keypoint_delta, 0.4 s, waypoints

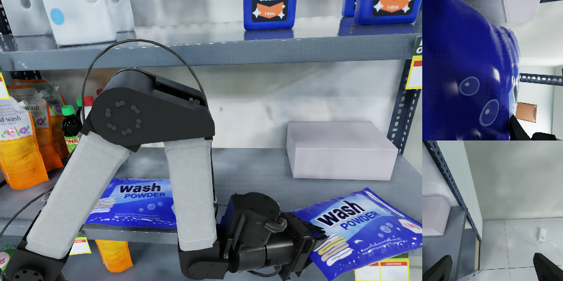R 655 122 433, 12 54 83, 99 1 -15, 92. L 181 413 381, 89 28 35, 28 -96 5, 37. Camera 440, -2 45 89, 100 6 0

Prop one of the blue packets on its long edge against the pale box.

R500500500 L510477504490513503514443508
